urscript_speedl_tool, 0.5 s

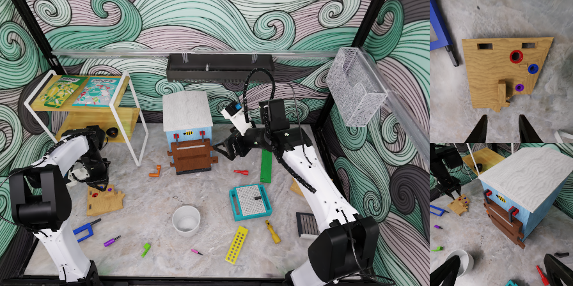R 30 568 499, -73 52 44, 57 12 82, 92. L -418 792 469, -8 99 -8, -28 6 96, 35. Camera 885, 0 76 65, 100 0 0

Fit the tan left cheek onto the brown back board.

speedl(in_tool([0.000, 0.000, 0.000, 0.00, 0.00, 0.00]), a=5) # right
rq_move(0) # right
speedl(in_tool([-0.001, 0.000, 0.005, 0.00, 0.00, 0.00]), a=5) # left
rq_move(156) # left
